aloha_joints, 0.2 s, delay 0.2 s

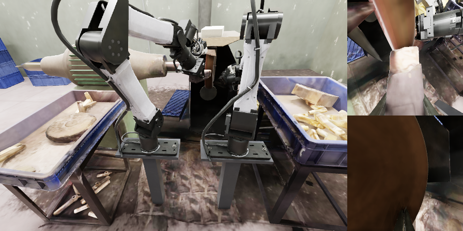R joints -15 108 50 15 -57 24, 427 -118 432, 61 71 -36, 16 -55 -82, 0. L joints -28 68 51 -31 7 6, 289 -24 518, 54 -42 -73, -60 -80 1, 41. Camera -417 -8 762, 83 13 -54, 11 -99 -6
[-0.489, 1.184, 0.893, -0.536, 0.122, 0.111, 0.44, -0.268, 1.881, 0.876, 0.257, -0.996, 0.422, 0.00]

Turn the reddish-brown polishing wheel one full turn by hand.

[-0.491, 1.169, 0.900, -0.505, 0.128, 0.114, 0.00, -0.171, 1.982, 1.004, 0.347, -0.990, 0.281, 0.00]
